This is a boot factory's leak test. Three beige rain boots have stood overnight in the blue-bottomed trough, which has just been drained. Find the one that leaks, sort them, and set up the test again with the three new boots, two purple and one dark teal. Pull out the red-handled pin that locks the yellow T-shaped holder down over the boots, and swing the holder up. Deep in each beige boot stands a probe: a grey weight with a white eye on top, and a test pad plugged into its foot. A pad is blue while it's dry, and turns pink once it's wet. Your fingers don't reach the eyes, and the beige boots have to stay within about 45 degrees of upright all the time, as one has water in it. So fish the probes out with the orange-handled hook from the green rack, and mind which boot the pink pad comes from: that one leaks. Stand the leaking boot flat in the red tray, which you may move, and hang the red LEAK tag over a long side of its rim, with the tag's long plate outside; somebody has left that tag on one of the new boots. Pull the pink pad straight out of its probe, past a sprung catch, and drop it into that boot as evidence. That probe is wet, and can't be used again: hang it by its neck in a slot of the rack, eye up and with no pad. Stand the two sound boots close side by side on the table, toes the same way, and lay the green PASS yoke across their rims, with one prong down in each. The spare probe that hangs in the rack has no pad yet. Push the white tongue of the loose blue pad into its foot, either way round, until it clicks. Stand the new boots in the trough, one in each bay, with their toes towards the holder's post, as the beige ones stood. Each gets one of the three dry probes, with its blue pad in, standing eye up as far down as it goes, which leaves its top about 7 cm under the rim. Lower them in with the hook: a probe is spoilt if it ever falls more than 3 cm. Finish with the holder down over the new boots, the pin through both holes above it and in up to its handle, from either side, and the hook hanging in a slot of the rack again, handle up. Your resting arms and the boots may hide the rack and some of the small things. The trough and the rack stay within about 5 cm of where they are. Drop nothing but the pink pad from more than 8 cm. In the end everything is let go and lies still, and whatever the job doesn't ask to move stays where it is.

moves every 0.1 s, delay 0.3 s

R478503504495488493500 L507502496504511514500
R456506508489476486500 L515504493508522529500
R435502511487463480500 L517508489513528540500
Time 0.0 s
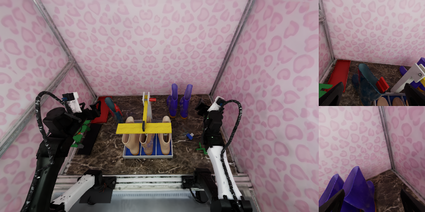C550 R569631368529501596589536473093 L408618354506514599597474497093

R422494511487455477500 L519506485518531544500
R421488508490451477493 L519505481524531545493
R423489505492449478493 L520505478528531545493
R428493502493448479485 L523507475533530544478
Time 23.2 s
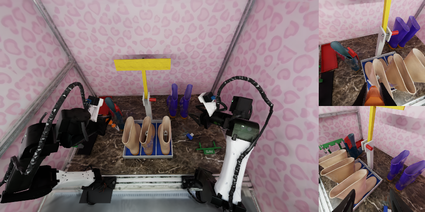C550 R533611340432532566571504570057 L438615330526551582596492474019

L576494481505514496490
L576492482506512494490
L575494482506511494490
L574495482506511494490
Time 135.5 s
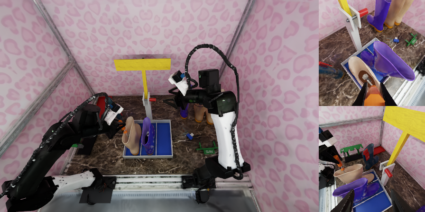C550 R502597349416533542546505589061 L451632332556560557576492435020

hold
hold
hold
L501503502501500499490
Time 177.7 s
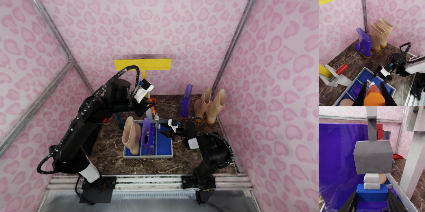C550 R494672349403491521521503598047 L488611347571546553562495422020

R498510502496501499490
R498509502496501499490
R498507501497501499490
R498505500
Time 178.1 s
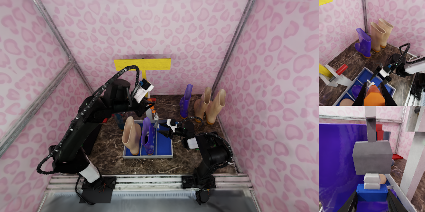C550 R493672349403491522522504598047 L488611347571546553562495422020

R499503499
R500502499
hold
hold
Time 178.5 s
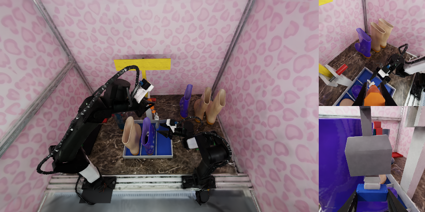C550 R492674350403493523523506597047 L488611347571546553562495422020

hold
R498500498
R497500498
R497500498
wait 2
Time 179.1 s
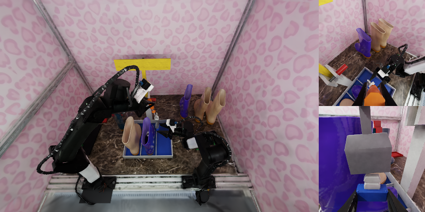C550 R492674350403493523523507597047 L488611347571546553562495422020

hold
L501503500501500499490
L502507501
L501517501499500502490
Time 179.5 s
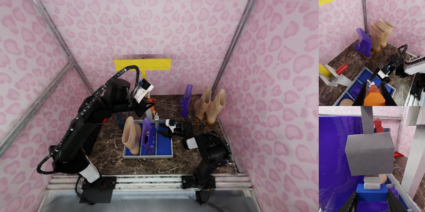C550 R491674350403493523523507597047 L488611347571546553562495422020

L501525502497500505490
L504529504494500509490
L507531505492500512490
L511528508492500512490
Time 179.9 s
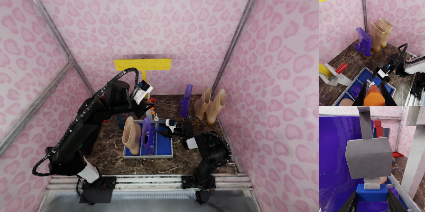C550 R491674350403493523523507597047 L488613347571546553562495422020

L514531511492500512490
L513534510493500510490
L511534508494500509490
L508535506495500508490
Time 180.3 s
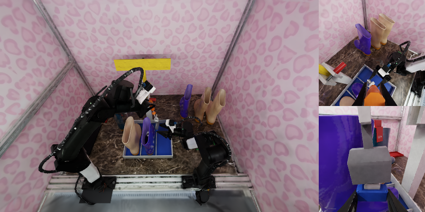C550 R491674350403493523523507597047 L490615348569551551562495422020

L508539506494500509490
L508544506493499510490
L506540504494499509490
L505533503495500507490
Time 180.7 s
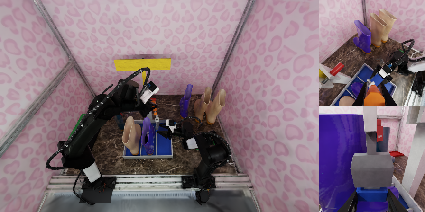C550 R491675350403493523523507597047 L492620350567555550562495422020

R500498500 L503529501495500507490
R500495500503499501490 L501522499496500506490
R500494500503499501490 L499521499496499506490
R500494500503499501490 L497517497496499506490
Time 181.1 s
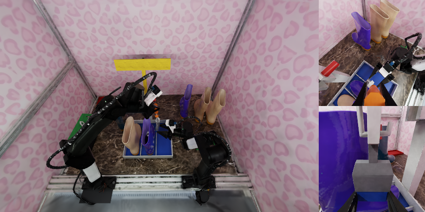C550 R492676350403495524524509597047 L494626352565558548562495422020

R500495500503499501490 L495512495496499507490
R500495500503499501490 L494506494496500506490
R500496500 L494501493496500505490
L496500495497500504490
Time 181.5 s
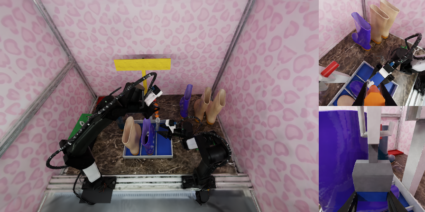C550 R492676350403494524524509597047 L494626352566558548562495422020

R500502502 L497503497496500505490
R500503502 L500501499497500503490
R500503501 L502497502499500502490
R500504501 L502504502498499503490
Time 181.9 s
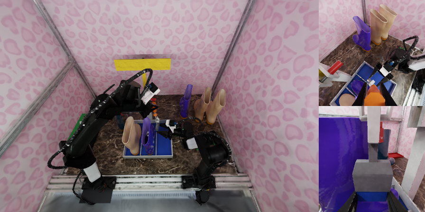C550 R491674349403492523522505597047 L492620350566556549562495422020

R501505500497501499490 L502507502498499503490
R501506500496501499490 L502508502498499502490
R501506499496500499490 L502507502
R500506499497500499490 L502507502
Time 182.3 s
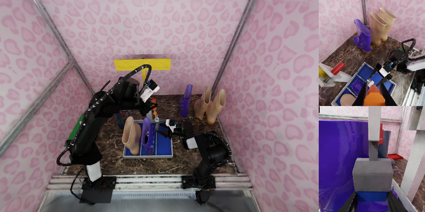C550 R491673349403491522522504597047 L492616350567556549562495421020

R500505499 L502507502
R500505499 L503506502
R501504499 L503505502
R501503499 L503504502
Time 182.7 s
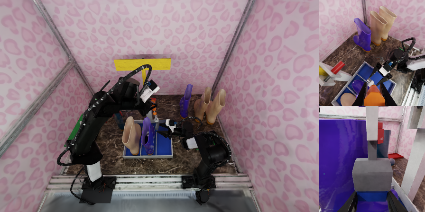C550 R491673349403492522522505597047 L491617350566557549562496422020

L502503501
hold
hold
hold
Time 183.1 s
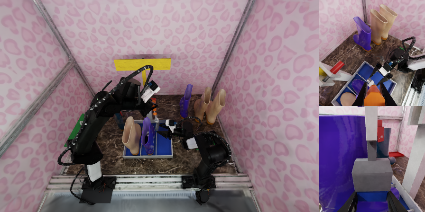C550 R491674349403493522522507597047 L492618350566558549562496422020

R500499501501500500519
R500498501501500500519
R500498501501500500517
R499498500
R499498500 L500498500
